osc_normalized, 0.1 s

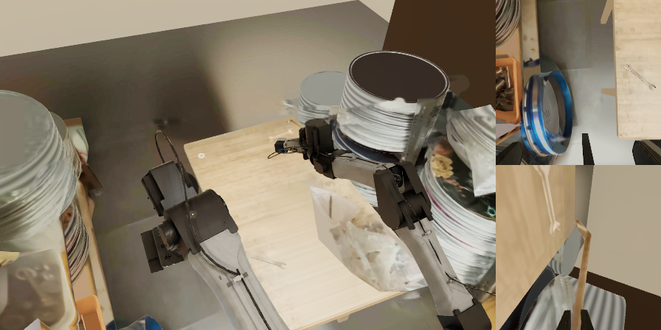R 709 -208 85, 90 -28 -33, 36 5 93, 10. L 279 278 302, 48 0 -88, 1 -100 0, 92. Camera -154 320 933, 66 -25 -71, -35 -94 1

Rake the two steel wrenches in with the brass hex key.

[0.001, 0.000, -0.015, 0.000, 0.000, 0.000, 1.00, 0.000, 0.000, 0.000, 0.000, 0.000, 0.000, -1.00]
